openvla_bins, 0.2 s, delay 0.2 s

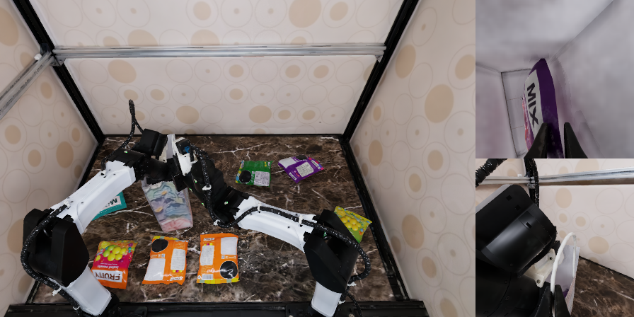R -177 -2 754, -62 -55 56, 79 -45 42, 4. L -221 55 886, 19 19 96, 96 -23 -15, 15. Camera 884, 0 -64 -77

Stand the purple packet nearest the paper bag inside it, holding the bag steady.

128 128 128 128 128 128 2 128 128 128 128 128 127 23
